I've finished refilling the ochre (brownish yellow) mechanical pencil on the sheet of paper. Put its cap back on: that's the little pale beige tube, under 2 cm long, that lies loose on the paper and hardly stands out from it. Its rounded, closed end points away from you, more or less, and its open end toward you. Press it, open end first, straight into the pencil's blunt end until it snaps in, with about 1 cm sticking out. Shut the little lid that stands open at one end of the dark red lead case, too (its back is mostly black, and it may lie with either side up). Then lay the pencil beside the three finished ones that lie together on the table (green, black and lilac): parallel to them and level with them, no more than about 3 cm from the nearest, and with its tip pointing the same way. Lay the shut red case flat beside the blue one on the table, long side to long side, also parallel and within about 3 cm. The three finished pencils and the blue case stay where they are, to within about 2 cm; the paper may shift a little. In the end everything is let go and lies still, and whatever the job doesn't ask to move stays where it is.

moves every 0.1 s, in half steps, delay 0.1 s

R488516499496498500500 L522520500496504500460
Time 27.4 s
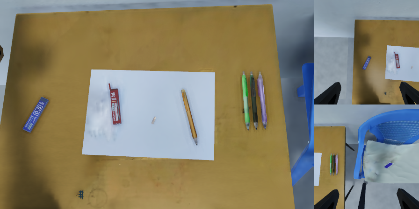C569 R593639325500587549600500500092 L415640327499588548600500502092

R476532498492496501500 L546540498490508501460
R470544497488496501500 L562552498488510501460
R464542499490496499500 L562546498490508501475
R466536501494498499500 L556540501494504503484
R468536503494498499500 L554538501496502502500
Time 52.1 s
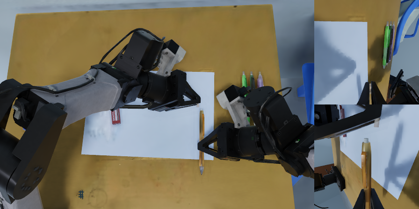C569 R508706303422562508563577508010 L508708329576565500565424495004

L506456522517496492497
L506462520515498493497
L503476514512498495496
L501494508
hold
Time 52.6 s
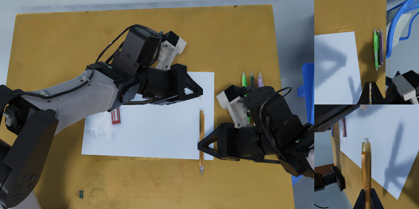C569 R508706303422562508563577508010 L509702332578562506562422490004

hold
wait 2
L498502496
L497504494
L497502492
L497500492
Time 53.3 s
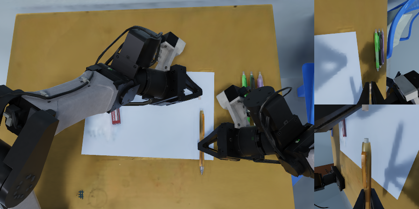C569 R508707303422563508563577508010 L508703332578562506563423490004

L499496492
L501496492
L501496494
L504496496
L506496497
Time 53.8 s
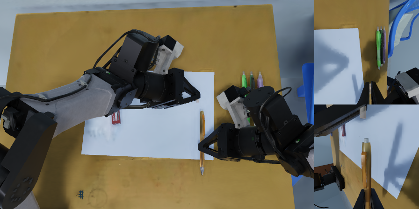C569 R508707303423563508563577508010 L507704331578563507563423491004

L506494497
L506496497
L504496498
L502496498
hold
hold
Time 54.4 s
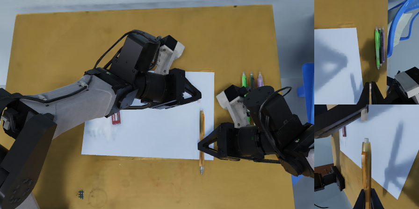C569 R508706303422563508563577508010 L508703330578562507563423490004

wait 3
L500504500
L498504500
L502504498
L504504496498502500497
L505504493
L507502491498504500497
L507504491
L507502491
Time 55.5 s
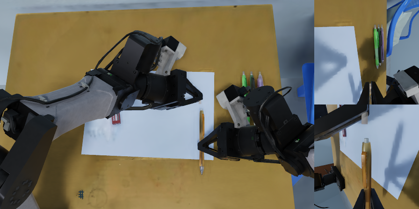C569 R508706303422563508563577508010 L509703329578562506562423489004

L507504491498504500497
L505504491
L503504492
L503504492
L503504488
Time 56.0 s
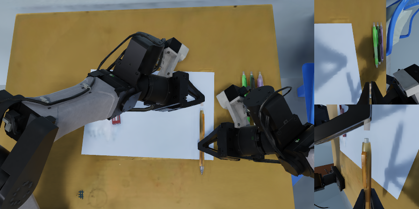C569 R508706303423563508563577508010 L510703328578562505562423489004

L501504488
L501504484
L501502484
L501502484
L500502482
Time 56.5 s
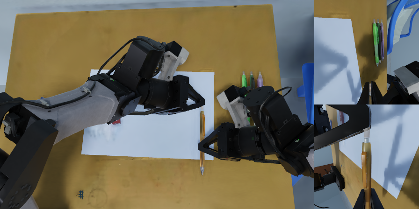C569 R508707303423563508564577508010 L510704326578562505562423488004

L501504484
L501502486
L501502488
L501502488
L501504488
L501504488
L501502488
L501502490
L501502490
L501502492
L501502492
L501502492
L501502492
L499502492
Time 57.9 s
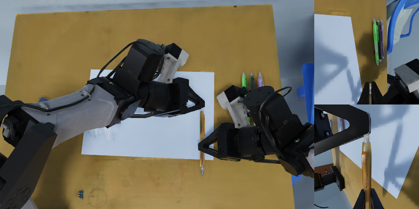C569 R508707303423563508563577507010 L510704325578562506562423488004

L499502492
L499502492
L499502492
L499502494
L499502494
L499502494
L499502494
L499502494
L499502494
L499502494
L500502496
L500502496
L502500496
hold
R499494514506504501491 L501506484494504501497
R498488526510508503491 L501512470490508501497
R497480536514510505491 L500516458486510501497
R496474547518512504491 L499522448482512504497
R495470557523514506491 L500526438478514504497
R496464567527518506491 L499530430474516504497
R496464567527518506491 L500530432476516504497
R496464567527518506491 L500528432476514504496
R496464567527518506491 L500528432476514504497
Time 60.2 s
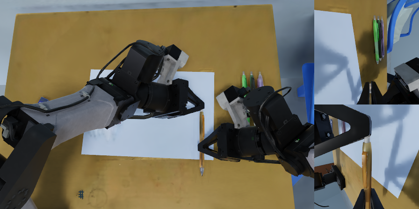C569 R508707303422563507563577507010 L509704325578562505562423488004

R496464567527518506491 L500528434476514504497
R498464568527518506491 L502528436476516504497
R498464568527518506491 L502530436476516504497
R498470560522516504491 L503524443480514504497
R499474552520514504491 L502522452482512504497
R498478548518514504491 L502520458484510503497
R498480542516512503491 L503518464486510503497
R500482540516512503491 L503516466486508503497
R499484536514510503491 L503514472490508503497
R501488530512508501491 L504512476492506501497
R500490526510508501491 L504510480492506501497
R500490526510508501491 L504510480492506501497
R501490528512508501491 L504510480492506501497
R501490528512508501491 L504510480492506501497
R501490528512508501491 L504510480492506501497
R501490528512508501491 L504510480492506501497
R501490528510508501491 L504510480492506501497
R500490526510508501491 L504510480492506501497
R500490526510508501491 L504510480492506501497
R500490526510508501491 L504510480492506501497
R500490526510508501491 L504510480492506501497
R500490526510508501491 L504510482492506501496
R500490526510508501491 L504510480492506501497
R500490526510508501491 L504510482492506501497
R500490526510508501491 L504510482492506501497
R500490526510508501491 L504510480492506501497
R499486532512510501491 L504512476490506503497
R500484538514510503491 L503514470488508503497
R499474554520514504491 L502522452482512504497
R499464570527518506491 L502530436476516504497
R498456583533522507491 L501534422470518507497
R499448597537526509491 L499540408465520507497
R499448595537526509491 L497540408465520507497
R499448595537526509491 L498538410467520507497
R497446595537524509491 L496536416469518507496
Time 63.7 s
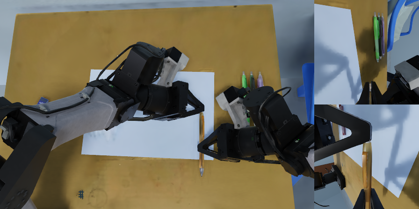C569 R508707303422563507563577507010 L509704323578562504562423489004

R497448595537524509491 L496536416469518507497
R497448595537524509491 L496536416469518507497
R497446595537524509491 L496536416469518507497
R497456581531522507491 L498532432472516505497
R498462568527518506491 L499526444478512504497
R498468560524516504491 L500522452482512504497
R497472555522514504491 L500520460484510503497
R498476548520512504491 L501518466486508503496
R498478544518512502491 L501516470488508503496
R500482538516510503491 L502512476490506503497
R499484534514508503491 L502510482492506501496
R499488528512508501491 L501508486494504501497
R500490526512506501491 L503508488496504500497
R500488526512508501491 L503508488496504500497
R500488526512508501491 L503508488494504501496
R500490526512508501491 L503508488494504501496
R500488526512508501491 L503508488494504501497
R500488526512508501491 L503508488496504500497
R500490526512508501491 L503508488494504501496
R500488526512508501491 L503508488494504501496
R500488526512508501491 L503508488494504501497
R500490526512508501491 L503508488494504501496
R500490526512508501491 L503508488494504501496
R500490526512508501491 L503508488496504500496
R500488526512508501491 L503508488496504500497
R500488526512508501491 L501508488494504501497
R500488526512508501491 L503508488494504501497
R500490526512508501491 L503508488494504501497
R500492520508506501491 L502504496498502500496
R501496514508504501491 L502500504500502500497
R501498510506502499491 L503498510502500500497
R501500506504502500491 L501496514
R503500506 L503496514
R503500506 L502496520
R503500506 L502494526
R503500506 L503494530
R503500506 L505494530
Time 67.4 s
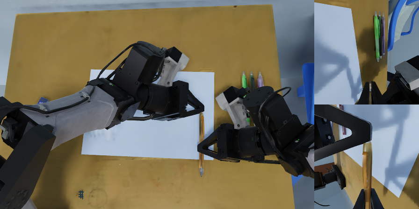C569 R508706302422562506563578507010 L509704323578563503563423489004

R503500506 L505494530506498497497
R503502506 L503494530508498495497
R503502506 L503494528508498495497
R503502506 L503494528508498495497
R503500506 L503494528506498497496
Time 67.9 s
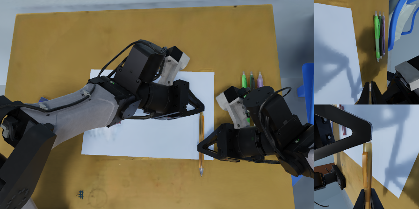C569 R508706303422562507563578507010 L509704323577563502563423489004

R502502504 L502496526506498497497
L500498522504496498496
R502500496 L499498516504496500497
R499500494 L497498514504494500497
R499500494 L499498514504494500496
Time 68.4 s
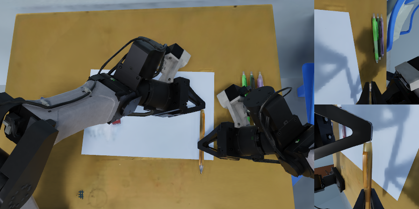C569 R508706304423563510563577508010 L510704325578562501562422488004

R501502494 L499498514504494500497
R501502494 L499500514504496502496
R499502492 L499500512
R499502492 L499500512
R499502492 L497500510
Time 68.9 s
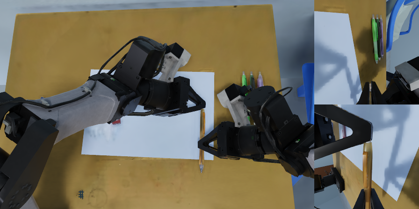C569 R508706305423563510563577508010 L510703325578562502562422488004

R499502492 L499500510
R501502494 L499500510
R499502494 L499500510
R499502494 L499500510
R499502492 L499500508
R499502492 L499500508
R499502492 L499500508
R499502494 L499500508
R499502494 L499500506
R499502494 L499500506
R499502492 L499500506
R499502494 L498498504
R501502494 L498498504
R502502496 L500498504
R502502496 L500498504
R501502494 L500498504
R501502494 L498500504
R501502494
R501502494 L498500502502498500516
R501502494 L500500502502498500516
R501502494 L500500502502500500513
R502504500 L501496494
R504504502 L503494492500506496500
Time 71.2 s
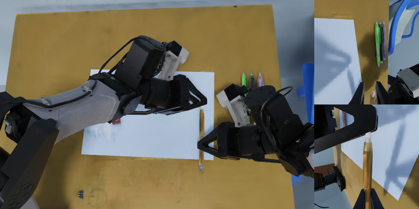C569 R508706304422562509562578509010 L510704327577564505564424489019

R504504502 L503496490500506496500
R504504502 L504494498500506496500
R504504502 L504494504500506496500
R504504502 L505494508500506496500
R504504502 L503496512498504496500
R504504502 L497502512
R504504502 L495504511496504498500
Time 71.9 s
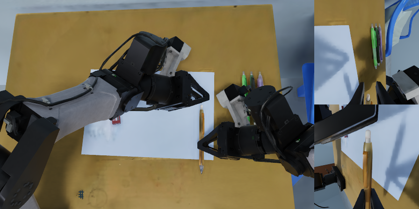C569 R508706304422562509562578509010 L511702329578562506563423488019

R504504500 L494506505496506500500
L496506496496506500500
L495508490494506501500
L493510489492506503500
L493512489492506503500
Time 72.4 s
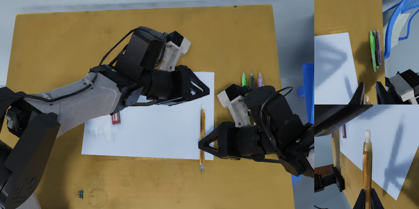C569 R509707304423563510563577508010 L511702332579561507562422487019

L493512489492506503500
L493512489494504503500
L495510490494502503500
L497504494
L498502496
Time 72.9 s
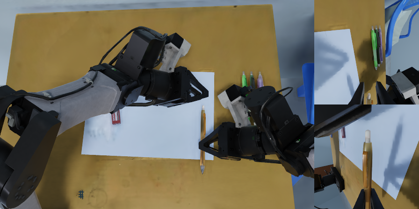C569 R509707304423563509563577507010 L510703330578562504562423488019

hold
hold
hold
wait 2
R511492513501498484491 L480492500507490509520
R523482526499498468491 L458484500514480519520
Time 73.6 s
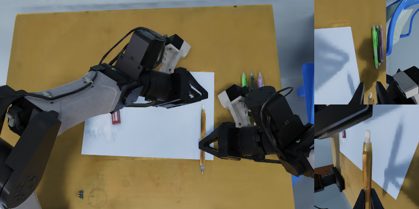C569 R509707304423563509564577507010 L510703330578563503562423488024

R530472541500498456491 L436476498521472530511
R535464551503498449491 L424464499525466536500
R550480546499498442491 L422464501528466540500
R562494538492500436491 L416476500526464544500
R566510538488500435491 L413490492522464546500
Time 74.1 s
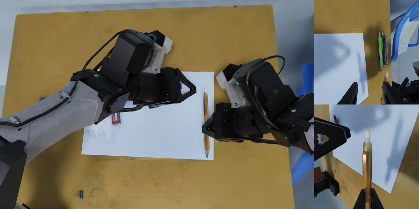C569 R511699312439579510579560509010 L500697331567571522574434489039

R568526538484500431491 L410496486523464548500
R570536540484502431491 L406500487523464548500
R570536544484502431491 L404504487525464548500
R571536548484504433491 L402512487525464550500
R571538552484504433491 L402518485527464550500
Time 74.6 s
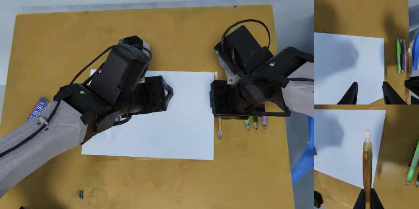C569 R518699321469595506595531505010 L488695329543581540589455494039

R566560540483504443491 L404520487527466548500
R561582526483502451491 L406518487526466544500
R553582513486502461491 L419510493525470536500
R539556508489500473491 L419510493528472538500
R527528510494500482491 L419510491528472538500
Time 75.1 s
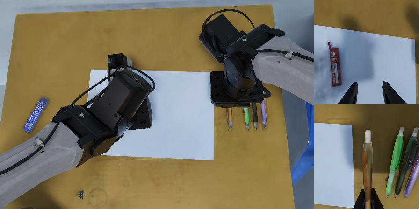C569 R525710328495600501600505502010 L475700325517584552598480502039

R521512508497500488491 L429506493525476532500
R519512508495500490491 L442508499522478524500
R517512506495500490491 L454508504522482518500
R517512506495500490491 L464512503521484514500
R514510505495500490491 L472512507521486510500
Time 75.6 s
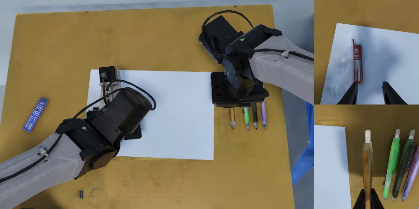C569 R526711329497600501600503502010 L465705322499582557600496507039

R512510499495498492491 L479508508519486506500
R508506495496498496491 L481508510519488506500
R504502496 L483506508519488506500
L483508508517488506500
L482508506517488506500
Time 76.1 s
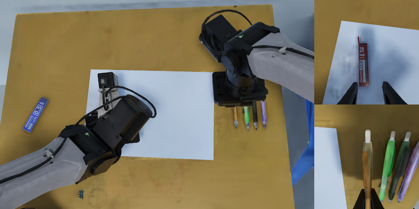C569 R528712329501600499600499502010 L463709322495580560600500509039

L483502508516490504500
L484498505516490503500
L487492507514490503500
L489490507514490503500
L487490507514490503500
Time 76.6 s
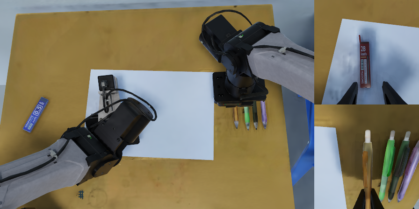C569 R528712329501600498600499502010 L463711322494580560600500510039

L487490507514490503500
L488492505512492503500
L490492505510494503500
L494492505508496501500
L496494504
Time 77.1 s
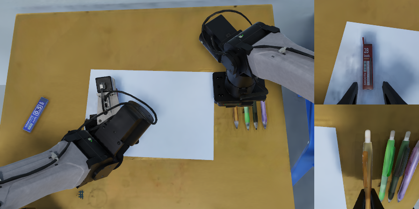C569 R528712329501600498600499502010 L461710323491577564599501513039

L498496502
hold
hold
hold
R502508502500502500491 L499510506
R506514501 L497520510
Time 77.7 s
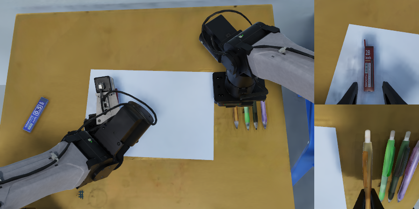C569 R528712329501600498600499502010 L461710323490575565599501514039

R508516501 L495526513
R506520501 L497532510
R504522500 L497532506494502503500
R502526498 L498532504494502503500
R504526496 L498528502494502503500
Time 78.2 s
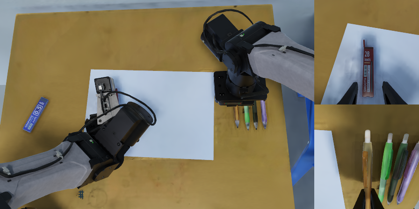C569 R529713330501600498600499501010 L461712324490574566599499515039

R504528496 L496528500494502503500
R502530496 L496526500494502503500
R502528498 L496524500494502503500
R502524498 L496520500494502503500
R504518496 L494518499494502503500
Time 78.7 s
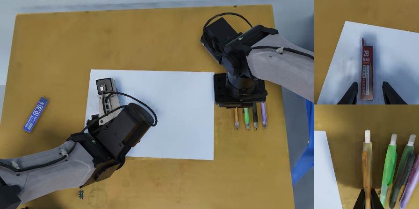C569 R529716330501600498600499501010 L461714325491574567599499515039

R504514496 L494516499494502505500
R504514496 L494518499494502505500
R504512496 L494516499494502505500
R504510496 L494514499494502505500
R504510496 L498508498
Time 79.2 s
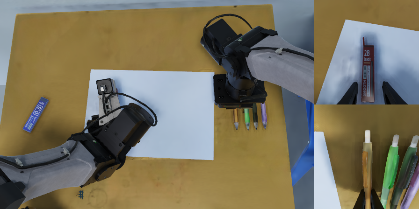C569 R529717330501600498600499501010 L461716325490574566599500515039

R504508496 L500506498
R505508493 L502504498
R505508493 L502502498
R505508493
R505508493
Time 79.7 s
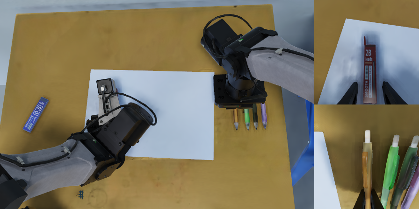C569 R529717330501600498600499501010 L460716325489575565599502514039

R505508493
R505508493
R505508493
R505502493500502500514 L502502498498502498472
R505498493500502500508 L502504498498502498472
R505498493500502498505 L502504498498500498485
R509498493 L502504498498500500493
R507498493 L502504498498500500493
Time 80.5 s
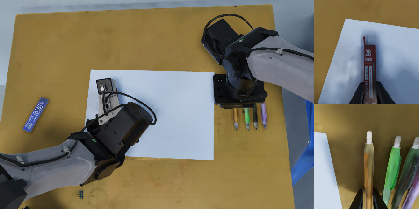C569 R528717330500600499600500501017 L460716325490575565599501514019

R505498493 L502504498498500500493
R505454493502498498500 L504476498498510500490
R503410494504496498500 L506448497498520500490
R499400494512482499500 L510446495500534500504
R488396501524470502500 L510454497502544500500
R482416506532460503500 L510480495500550504490
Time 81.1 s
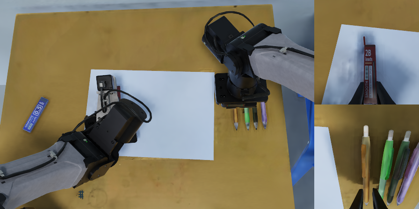C569 R529712329500600499600500504016 L462711325498576565600499504019

R480444500532452503500 L509496493501554506490
R480468498532450503500 L520488500504558502504
R476474506535450507500 L529476507510560497500
R467468517540450514500 L533470511514560495500
R460460524544450518500 L535472509513562493490
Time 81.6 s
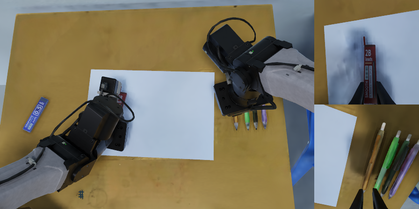C569 R529708326498599510596499529016 L461713322515580558597501474019

R456458526544450522500 L533474507513562493490
R452458527544448524500 L535472509513562493504
R450458527543448526500 L535470507513562493500
R448458525541448528500 L537472507513564493500
R444454523539448533500 L535472507513564493490
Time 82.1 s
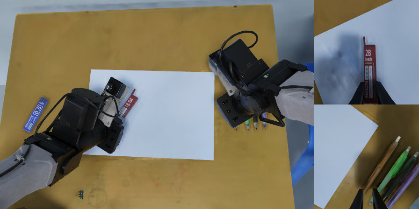C569 R527709326486596524584499555016 L463713321535580549583498445019

R442452523537446535500 L537472509511564493490
R442450523536446539500 L537472509511564493504
R444448527536448541500 L534474503510564495500
R446446525534448543500 L530480495508564495500
R444444521534446543500 L527484491506564495490
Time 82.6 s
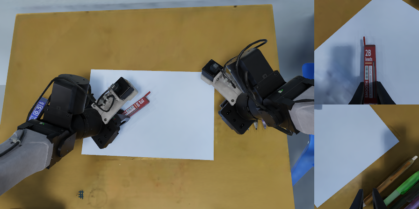C569 R523710326466590527565502576016 L467712322552577537560498420019

R442440519532446545500 L525486488504564496490
R441440518532446545500 L523486486502564496504
R441440516531446547500 L523486484502562496500
R445446511529444548500 L520486482500562496500
R446454507522444546500 L518488476498562496490
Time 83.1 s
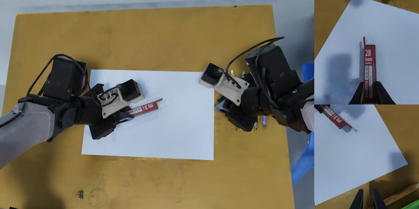C569 R518708327442578523541504591016 L470711323562576518528499404019

R450466503518444545500 L516490474495562494490
R438476500516444545500 L512490473495544494504
R424474503518444546500 L507490471493528495500
R417474512520456540500 L505488471493516495500
R419468518521470534500 L506486481493510495490
